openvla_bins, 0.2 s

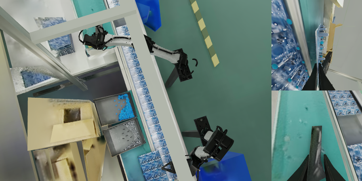R -221 -372 1762, -5 -55 83, 99 -16 -5, 35. L 165 457 1602, -91 26 32, -35 -6 -94, 5. Camera 1706, 0 -16 -99

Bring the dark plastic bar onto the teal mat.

128 127 125 129 127 129 75 128 128 128 128 128 128 121
